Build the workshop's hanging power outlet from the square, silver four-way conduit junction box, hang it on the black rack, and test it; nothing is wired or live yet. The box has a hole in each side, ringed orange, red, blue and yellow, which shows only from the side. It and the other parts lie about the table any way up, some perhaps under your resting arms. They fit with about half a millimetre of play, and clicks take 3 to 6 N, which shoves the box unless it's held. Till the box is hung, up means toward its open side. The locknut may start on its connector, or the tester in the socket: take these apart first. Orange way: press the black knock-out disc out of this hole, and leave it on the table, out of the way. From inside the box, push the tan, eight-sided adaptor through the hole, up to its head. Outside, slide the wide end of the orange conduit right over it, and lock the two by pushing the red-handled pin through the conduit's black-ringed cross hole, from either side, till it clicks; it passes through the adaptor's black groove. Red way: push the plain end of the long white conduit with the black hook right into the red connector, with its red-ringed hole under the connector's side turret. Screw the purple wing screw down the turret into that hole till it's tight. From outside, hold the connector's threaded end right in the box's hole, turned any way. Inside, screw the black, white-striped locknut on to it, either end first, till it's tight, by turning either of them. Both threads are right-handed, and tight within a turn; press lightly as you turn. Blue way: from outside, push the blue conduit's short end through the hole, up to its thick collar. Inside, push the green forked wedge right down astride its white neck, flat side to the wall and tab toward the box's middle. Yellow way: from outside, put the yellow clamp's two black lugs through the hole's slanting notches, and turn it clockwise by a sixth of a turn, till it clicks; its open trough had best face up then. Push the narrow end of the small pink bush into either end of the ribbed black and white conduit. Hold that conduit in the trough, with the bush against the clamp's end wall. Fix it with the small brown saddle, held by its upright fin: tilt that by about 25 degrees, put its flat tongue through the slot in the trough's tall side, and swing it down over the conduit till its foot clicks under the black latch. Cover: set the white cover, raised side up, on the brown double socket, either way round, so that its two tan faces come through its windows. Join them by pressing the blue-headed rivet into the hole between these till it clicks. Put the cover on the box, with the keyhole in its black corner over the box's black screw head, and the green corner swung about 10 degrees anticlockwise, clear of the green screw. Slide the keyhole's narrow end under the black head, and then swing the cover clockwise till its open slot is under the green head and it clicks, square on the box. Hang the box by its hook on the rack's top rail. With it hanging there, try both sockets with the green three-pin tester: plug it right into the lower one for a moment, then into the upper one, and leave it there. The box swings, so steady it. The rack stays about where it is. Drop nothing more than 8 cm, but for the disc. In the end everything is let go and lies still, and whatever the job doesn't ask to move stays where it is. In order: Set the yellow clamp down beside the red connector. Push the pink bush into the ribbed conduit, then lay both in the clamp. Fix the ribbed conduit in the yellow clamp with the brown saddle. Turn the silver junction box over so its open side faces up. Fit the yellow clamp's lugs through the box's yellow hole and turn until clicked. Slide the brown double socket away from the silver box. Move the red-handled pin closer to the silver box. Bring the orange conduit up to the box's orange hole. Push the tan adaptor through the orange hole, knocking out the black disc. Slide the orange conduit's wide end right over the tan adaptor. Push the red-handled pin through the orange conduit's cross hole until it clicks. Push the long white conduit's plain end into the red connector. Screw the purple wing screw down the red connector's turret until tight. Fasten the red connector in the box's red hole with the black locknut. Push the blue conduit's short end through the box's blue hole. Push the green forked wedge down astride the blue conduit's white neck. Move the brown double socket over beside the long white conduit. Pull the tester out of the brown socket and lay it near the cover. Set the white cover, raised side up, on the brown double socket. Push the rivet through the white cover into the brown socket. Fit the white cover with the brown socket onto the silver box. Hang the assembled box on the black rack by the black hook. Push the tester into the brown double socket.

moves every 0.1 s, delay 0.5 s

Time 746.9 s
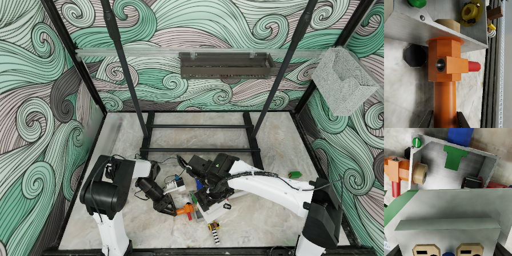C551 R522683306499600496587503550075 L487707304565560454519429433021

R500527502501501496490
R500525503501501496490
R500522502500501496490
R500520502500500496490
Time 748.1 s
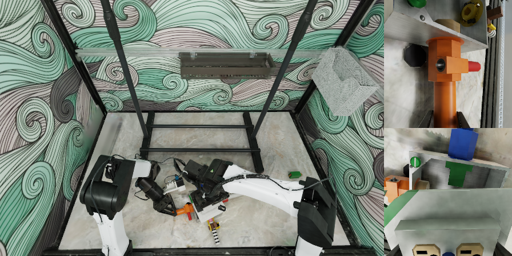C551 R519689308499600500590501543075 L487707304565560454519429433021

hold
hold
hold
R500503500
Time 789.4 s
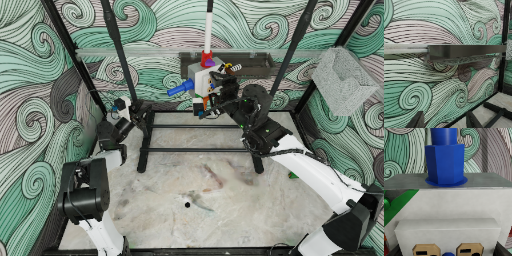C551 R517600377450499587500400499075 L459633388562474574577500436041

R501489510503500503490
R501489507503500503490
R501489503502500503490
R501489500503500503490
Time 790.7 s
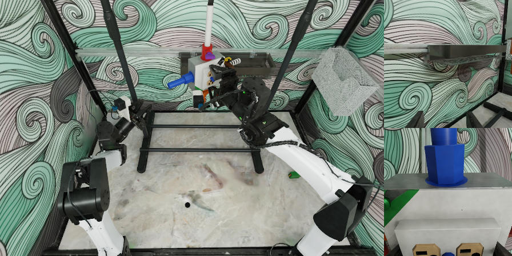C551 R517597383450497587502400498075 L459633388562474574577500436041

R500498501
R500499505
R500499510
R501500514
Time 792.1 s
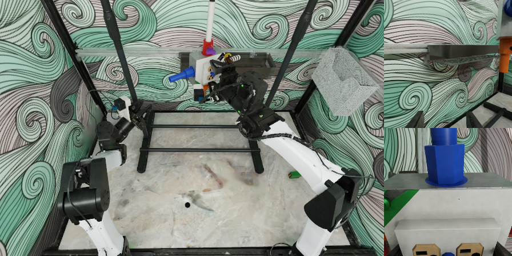C551 R518598390451496587504400497075 L459633388562474574577500436041

R500508501
R500510501
R500509501
R500506500
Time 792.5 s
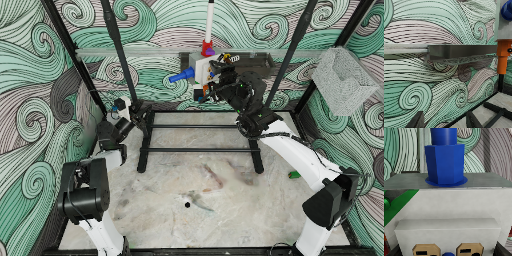C551 R518599391450497587503400498075 L459633388562474574577500436041

R500506500
R500506500
R500507500
R500505500
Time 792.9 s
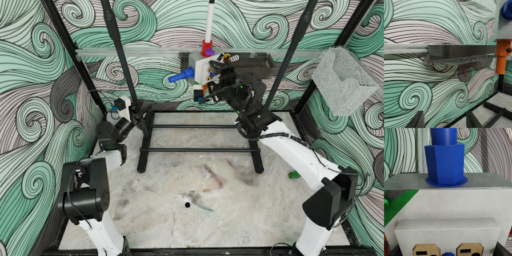C551 R517599391450495586504400496075 L459633388562474574577500436041

hold
R501493498
R501492498503500501490
R501492498503500501490
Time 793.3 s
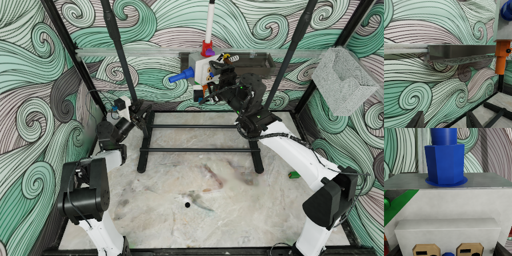C551 R517600391450495586504400496075 L459633388562474574577500436041

R501497499501500500490
R500503500500500499490
R500508501499500499490
R499514502497500498490
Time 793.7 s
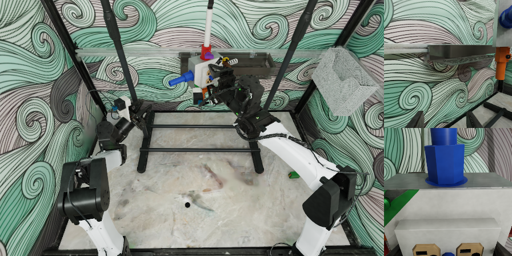C551 R517603392450497586503400498075 L459633388562474574577500436041

R499519503495501497490
R498523504494501496490
R498527504493501496490
R497530505492500495490
R497533505491500495490
R497533505491500495490
R497536506490501494490
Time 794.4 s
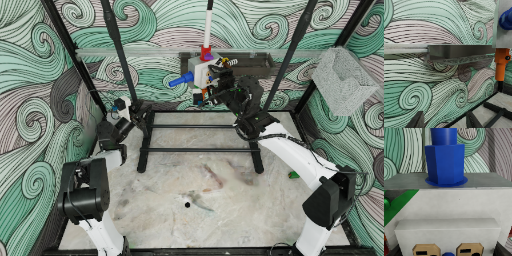C551 R517603392449497586503400498075 L459633388562474574577500436041

R497539506490501494490
R496542507489501493490
R496545507488500493490
R496544507488500493490
R496544507488500493490
R496544507488501493490
R496544507488501493490
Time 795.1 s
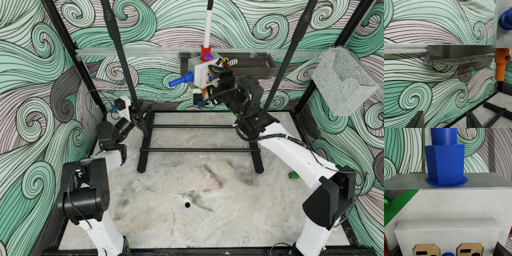C551 R517603392449496586503400497075 L459633388562474574577500436041

R496544507488501493490
R496544507488500493490
R496543507488500493490
R496542506489500493490
R496541506489500493490
R497541506489500493490
R497540506488500493490
R497540505488500492490
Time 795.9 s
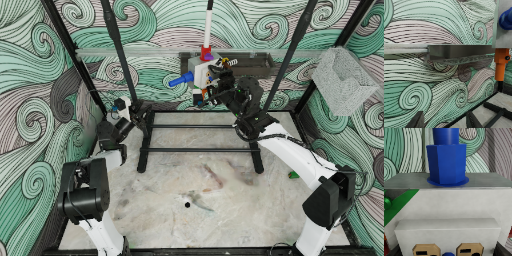C551 R517604392449496586503400497075 L459633388562474574577500436041

R497539504488500492490
R498538504488500492490
R498539504488500492490
R499533503489500493490
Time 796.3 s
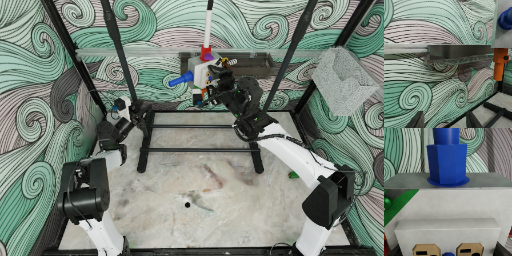C551 R517604392449495586504400496075 L459633388562474574577500436041

R499528503491500495490
R499523502493500496490
R499518502494500497490
R499513501496500498490
R500508501497500499490
R500508501497500499490
R500508501497500498490
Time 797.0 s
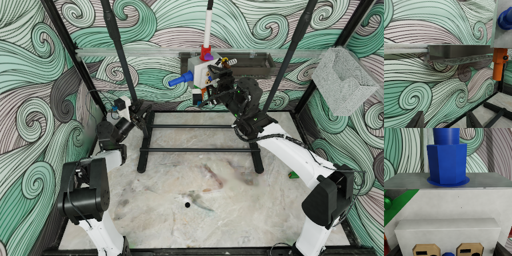C551 R517604392450494586504400496075 L459633388562474574577500436041

R500508500496500498490
R500508500496500498490
R500508500496500498490
R500508500496500498490
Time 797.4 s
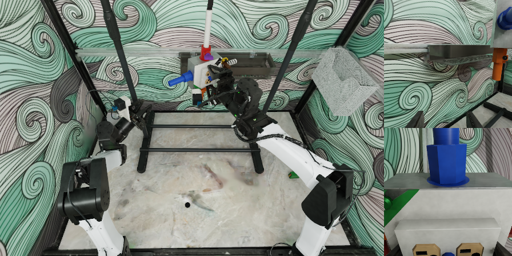C551 R517604392450494586505400495075 L459633388562474574577500436041

R500508500496500498490
R500508500496500498490
R500508500496500498490
R500508500497500498490
R500508500497500499490
R500508500497500499490
R500503500498500499490
R501499500500500500490
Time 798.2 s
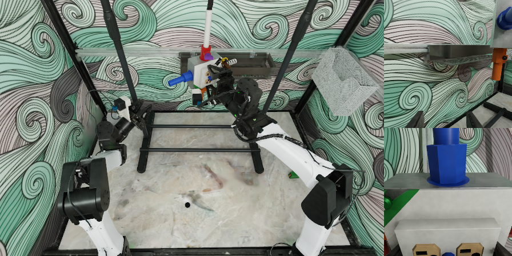C551 R517604393450494586504400495075 L459633388562474574577500436041

R501495500
R500493500502500502490
R500493500
R500493500
R501495500502500502522
R500496500502500502522
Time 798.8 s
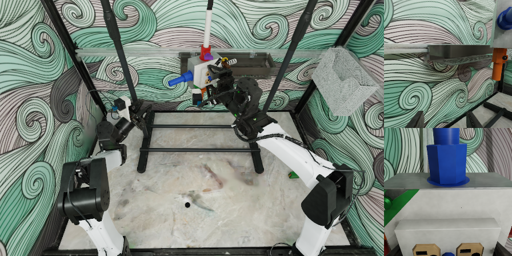C551 R517604393450494586504400496075 L459633388562474574577500436041

R500496500502500502519
R501486498505500503500
R502486498505500503500
R502486498505500503500
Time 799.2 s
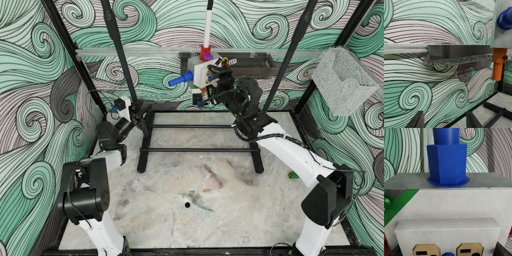C551 R517604393449495586504400496076 L459633388562474574577500436041

R503486493505500503500
R505487489504500503500
R509487479504500503500
R514487471
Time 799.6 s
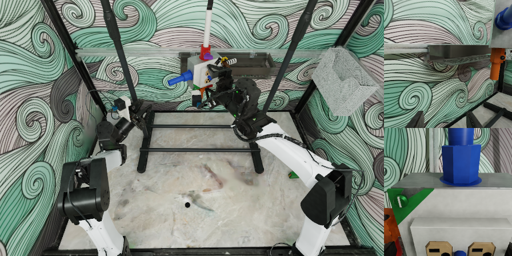C551 R516607393450498586503400499096 L459633388562474574577500436041

R513488476
R511490478
R509492480
R511492478500500500500
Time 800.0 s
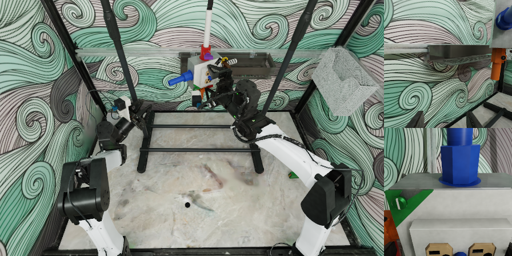C551 R517606393450495586504400496096 L459633388562474574577500436041

R510493480
R509494483
R508494485
R509485484
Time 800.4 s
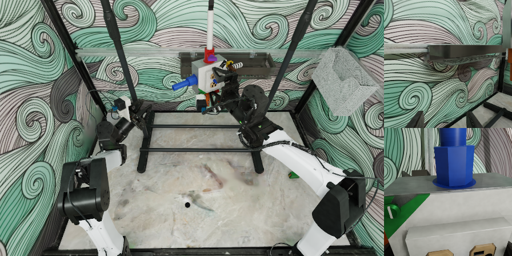C551 R520605387450493586505400495096 L459633388562474574577500436041

R510467481507500504500
R511456480510500506500
R511452480511500507500
R510453480511500507500
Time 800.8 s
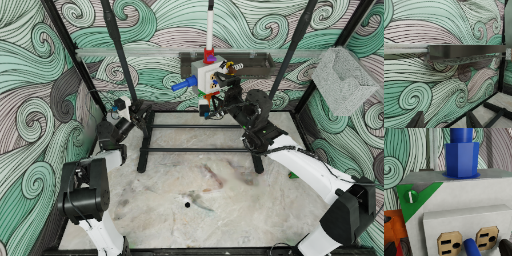C551 R522609383449498586503400499097 L459633388562474574577500436041

R508457483511500506500
R507458485511500506500
R506457486511500506500
R506456487511500507500
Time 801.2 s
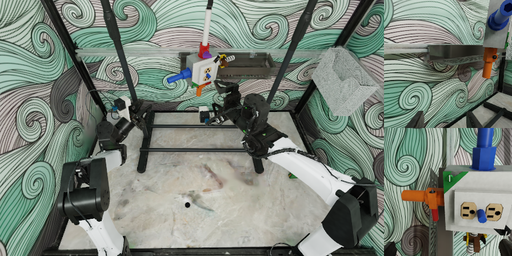C551 R523615382449504586499400504097 L459633388562474574577500436041

R506455487511500507500
R506455487511500507500
R506458488511500506500
R504466491509500505500
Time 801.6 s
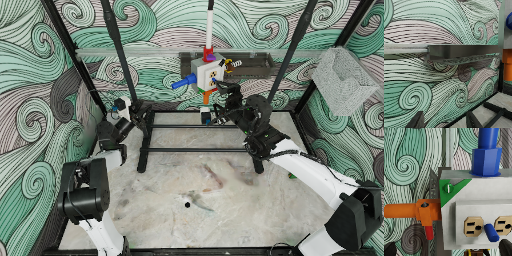C551 R524615381449504586499400505097 L459633388562474574577500436041

R501481496505500503500
R499494500
R499501502
R499501503
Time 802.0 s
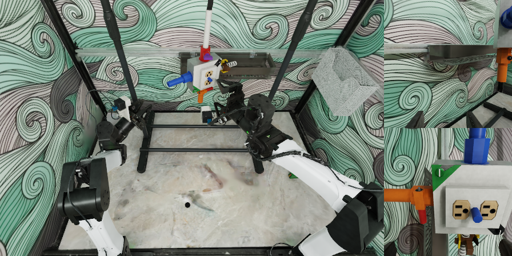C551 R525610379449500586501400501097 L459633388562474574577500436041

R499501503
R499502503
R499506503
R499508503
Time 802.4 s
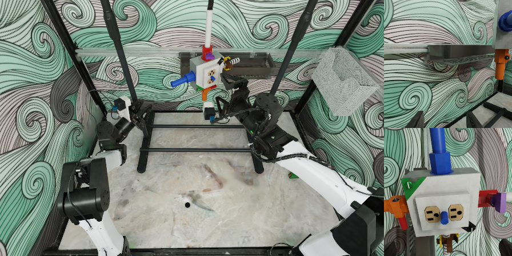C551 R525603377449493586506400495097 L459633388562474574577500436041

R499508503
R499508503
R499507502
R500505501
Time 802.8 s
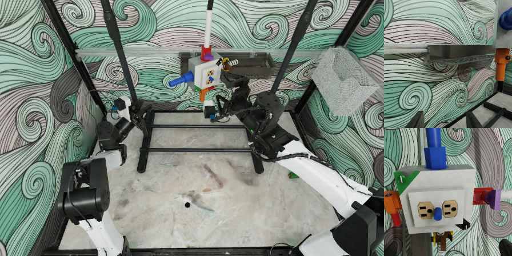C551 R526601377449491586506400493097 L459633388562474574577500436041

R500503500
R500503500
R500502500
hold
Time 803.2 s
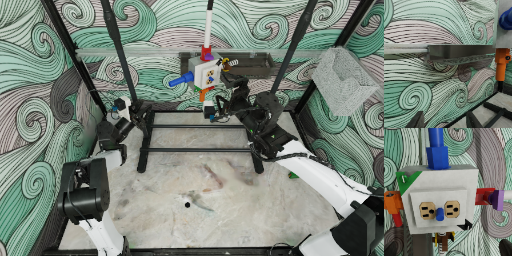C551 R525602377449492586506400494097 L459633388562474574577500436041

hold
hold
hold
hold
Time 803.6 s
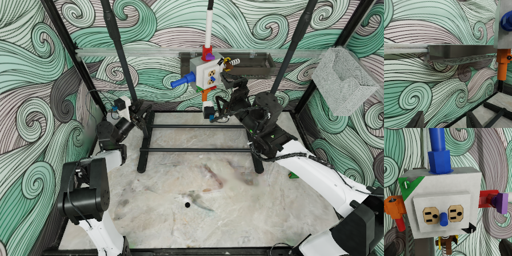C551 R525603377449493586505400495097 L459633388562474574577500436041

hold
hold
hold
hold
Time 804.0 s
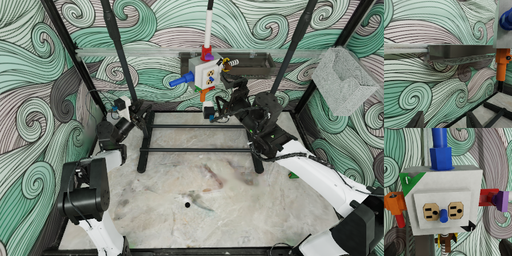C551 R525603377449493586505400495097 L459633388562474574577500436041

hold
R503505499496501502500 L511501501500502500500
R506509498493502505500 L523501502500504500500
R510513497488504508500 L536503504500507500506
R514515494486505510500 L545503506500509500506
R514509492487505510500 L539501507500508500500
R516505490487506511494 L537499507501507500500
R517502489488506512494 L538499507501507500500
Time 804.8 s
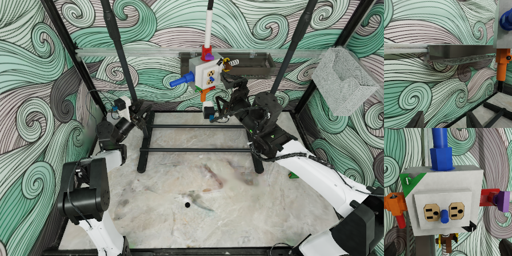C551 R525604377450494586506400496097 L460633388562474574576500435041

R516502489488506512500 L537500508500507500500
R516505489488507512500 L540502508500507500500
R517507490487508513500 L541502508500507500500
R516507490488507512500 L538502508500507500500
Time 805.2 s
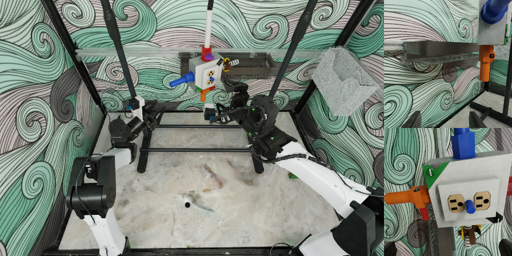C551 R528611378454504589511401510096 L473634389570474567569500428047

R517507490487508513493 L539503508499507500500
R518508490487509513493 L540503508499507500500
R517506490489509512500 L536503507499506500500
R519508490488510513500 L533503507499506500500
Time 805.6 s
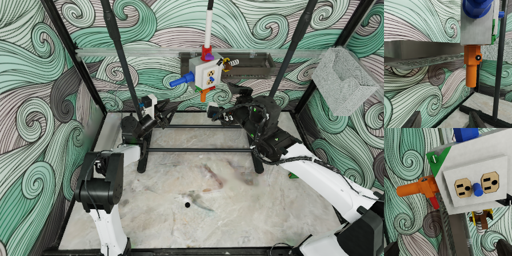C551 R532614376460511591521405521091 L486635390576473560562500421047

R522510489487512514500 L529503507499505500500
R524513489485514516495 L519502506499503500500
R526515489485516516495 L511502504
R526516488485517517494 L505501503
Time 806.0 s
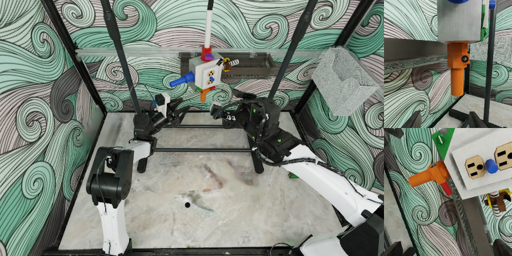C551 R535619375465520592532411532085 L499635392581473552554500416047

R526516488485518517500 L503500504
R526516488486519516500 L503500503
R526516488486519516500 L502500503
R527514488488520516495 L502501502
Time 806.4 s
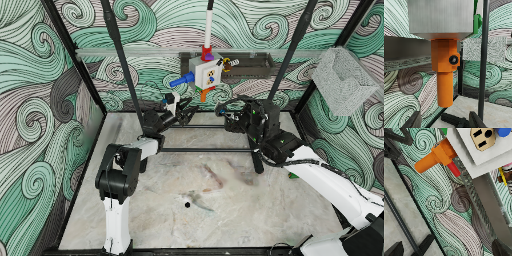C551 R540624373473530592545420539082 L507636393584473548550500413047

R527513488488521516495 L501501501
R527513489490522515494
R527513489490523515500
R527513490491524514494
